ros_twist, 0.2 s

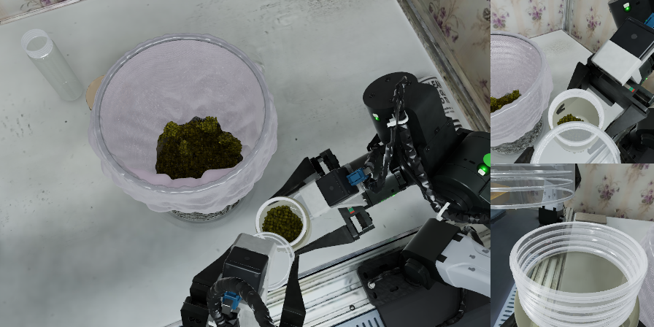R 105 -81 281, -9 95 -30, 99 11 7, 61. L 64 -33 356, 69 -60 -39, -62 -78 11, 57. Camera 13 9 835, 31 -12 -94, -35 -94 0

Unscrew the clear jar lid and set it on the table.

right_twist: {linear: {x: 0.000, y: 0.000, z: 0.000}, angular: {x: 0.00, y: 0.00, z: 0.00}}
right_gripper: {position: 0.021}
left_twist: {linear: {x: 0.001, y: -0.003, z: 0.000}, angular: {x: -0.02, y: -0.02, z: 0.02}}
left_gripper: {position: 0.017}
